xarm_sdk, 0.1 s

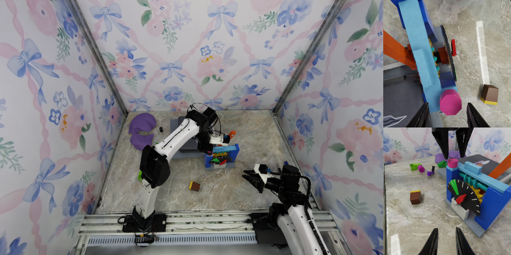R 179 -180 157, 49 83 -26, 86 -51 0, 23. L 300 -15 191, -7 -36 -93, -99 16 1, 46. Camera -116 85 900, 62 -1 -78, -1 -100 0
right.set_servo_cartesian([179.5, -180.1, 156.8, -180.0, -74.7, 59.5])
right.set_gripper_position(212)
left.set_servo_cartesian([300.3, -14.8, 191.2, 179.2, -21.4, -99.1])
left.set_gripper_position(426)

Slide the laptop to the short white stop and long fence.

right.set_servo_cartesian([179.4, -180.1, 156.6, -179.6, -74.7, 59.3])
right.set_gripper_position(210)
left.set_servo_cartesian([292.7, -4.0, 200.8, 181.4, -17.7, -96.2])
left.set_gripper_position(437)
